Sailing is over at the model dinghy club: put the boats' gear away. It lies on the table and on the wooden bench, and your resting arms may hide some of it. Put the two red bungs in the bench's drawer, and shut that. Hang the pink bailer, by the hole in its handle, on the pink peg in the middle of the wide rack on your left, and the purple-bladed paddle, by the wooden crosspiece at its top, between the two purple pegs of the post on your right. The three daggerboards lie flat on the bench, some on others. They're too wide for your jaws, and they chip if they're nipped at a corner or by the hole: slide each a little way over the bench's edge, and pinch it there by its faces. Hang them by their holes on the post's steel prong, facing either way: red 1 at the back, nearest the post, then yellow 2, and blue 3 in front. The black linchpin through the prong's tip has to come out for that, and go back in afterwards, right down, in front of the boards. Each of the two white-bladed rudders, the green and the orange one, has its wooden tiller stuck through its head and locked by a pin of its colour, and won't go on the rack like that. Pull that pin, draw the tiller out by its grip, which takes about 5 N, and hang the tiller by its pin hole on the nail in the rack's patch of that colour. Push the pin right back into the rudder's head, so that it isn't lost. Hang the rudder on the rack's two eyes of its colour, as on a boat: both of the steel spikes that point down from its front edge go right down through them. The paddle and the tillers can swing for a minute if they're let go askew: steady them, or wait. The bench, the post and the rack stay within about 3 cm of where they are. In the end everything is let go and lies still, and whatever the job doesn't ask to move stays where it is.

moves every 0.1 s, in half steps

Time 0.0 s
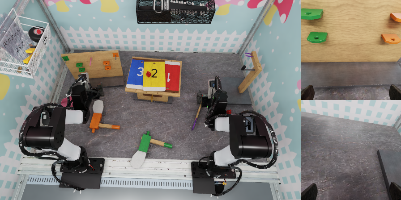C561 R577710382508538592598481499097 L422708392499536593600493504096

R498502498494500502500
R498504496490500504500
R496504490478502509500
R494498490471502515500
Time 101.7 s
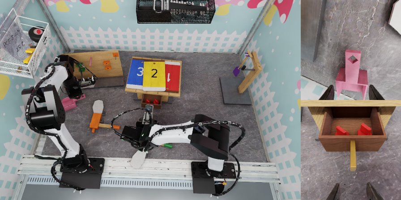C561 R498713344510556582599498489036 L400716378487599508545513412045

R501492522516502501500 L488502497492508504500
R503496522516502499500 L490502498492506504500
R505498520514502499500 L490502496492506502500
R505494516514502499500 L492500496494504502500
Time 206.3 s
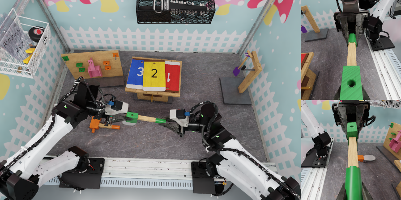C561 R508674322401512513512491599018 L481668325593537495489513402020

R516490499 L486502499
R522498499502500502490 L480500499
R528502497 L476500499
R524504495 L474502497
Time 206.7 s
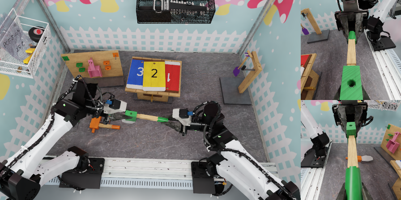C561 R510673323401510514513489599018 L480667326593536495488516402020

R522512489 L478506491494500502490
R524518489494496498490 L474510493492498504490
R522518489 L476508495492498504490
R519522487496496498490 L478510491492500504490
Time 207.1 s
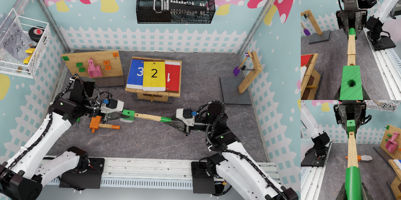C561 R513672323401510514513489599019 L478666327593536495489517402020

R519524487494496496490 L480512491490500504490
R519526487494496496490 L482512491490500504490
R519528485494496496490 L485512489490500504490
R517526485494496498490 L487510487490502504490
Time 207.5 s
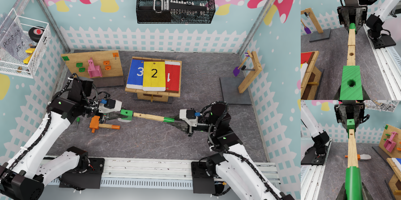C561 R516672323402510515513488598019 L476667327593537496489517402020

R513528485492494498490 L491508488490502502490
R511530485490494496490 L494506490490500502490
R509532486490494496490 L495506488490500500490
R505530486490496496490 L495506488490500500490
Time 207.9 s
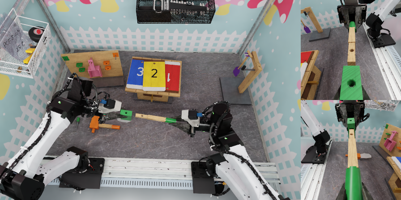C561 R518673322402510514513488598019 L476667327593537496489517402020

R503524488492496498490 L495506488490502500490
R501522488492496498490 L495506488490502500490
R501522488492496498490 L495506488490502500490
R502524490492496498490 L495504488490500500490
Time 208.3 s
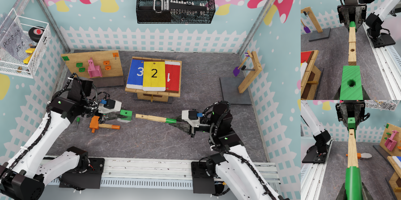C561 R518673322401510514512488599019 L476667327593538496489517402020

R502522490494496498490 L495504488490500500490
R502522490494496498490 L495504488490500500490
R502522490494498498490 L496504490490500500490
R502522492492498498490 L495504488490500500490
R502522492492498498490 L495504488490500500490
R502524492492498498490 L495504488490500500490
R502524492492498498490 L495504488490500500490
R502524492492498498490 L495504488490500500490
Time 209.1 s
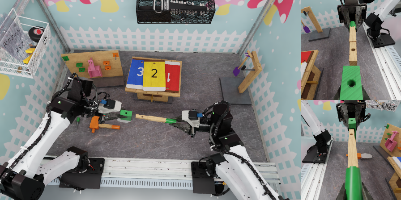C561 R518673322401510513512488599019 L475667327593538496489516402020

R502524492492498498490 L496504490492500500490
R502524492492498498490 L496502492494502500490
R502520492494498498490 L498502492
R502512494 L500500494
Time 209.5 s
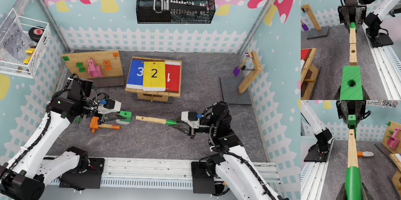C561 R518676321401511513512491599019 L475668326592539495489513401020

R502504496 L500498496
L500498496
L502498496
hold
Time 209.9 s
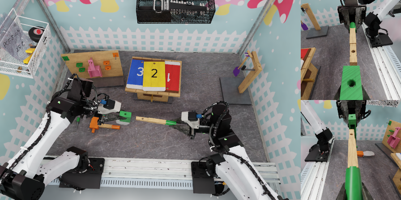C561 R518676321401512512511491599019 L475668326592539495489513401020

hold
hold
hold
hold
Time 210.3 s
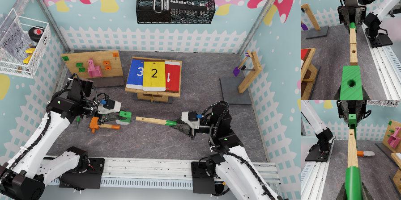C561 R518676321401512512511491599019 L475668326592538494489513401020

R494490510500504498490 L494500506500496500490
R487480523498508498490 L487502513500490504490
R474466545498518494490 L475506527500480508490
R461450564500526494490 L466510536501474514490
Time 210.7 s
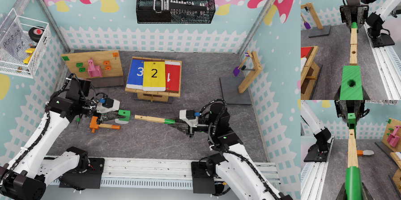C561 R516675323402514514513493599019 L473668328592539499493512401020

R461446570502530494490 L464510538501472516490
R455458576502536496490 L460514540501470518490
R448468582504540498490 L458516542501466518490
R438472585504542500490 L454518544501464520490
